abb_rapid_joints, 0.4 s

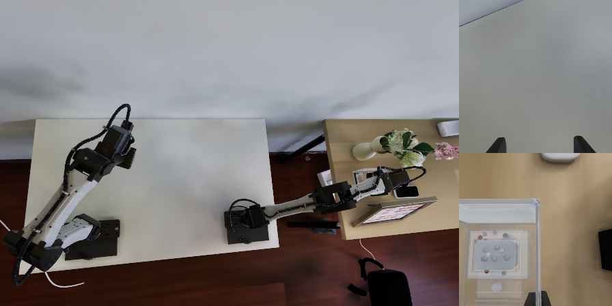R joints -79 140 125 -42 6 9, 102 -910 94, 1 -57 -82, -100 -1 -1, 3. L joints -32 75 74 -64 -5 -10, 260 162 208, 38 -14 -91, -36 -93 -1, 49. Camera 4 -6 1158, 24 -21 -95, -8 -98 19
T_ROB_R: MoveAbsJ [-79.0,139.7,125.5,-41.5,5.7,8.7], vmax, fine, tool0;
T_ROB_R: g_MoveTo 2.9;
T_ROB_L: MoveAbsJ [-32.3,75.5,73.5,-64.4,-5.0,-10.3], vmax, fine, tool0;
T_ROB_L: g_MoveTo 49.2;

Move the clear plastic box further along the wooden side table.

T_ROB_R: MoveAbsJ [-80.1,141.6,122.2,-39.1,5.1,8.1], vmax, fine, tool0;
T_ROB_R: g_MoveTo 0.0;
T_ROB_L: g_MoveTo 49.6;
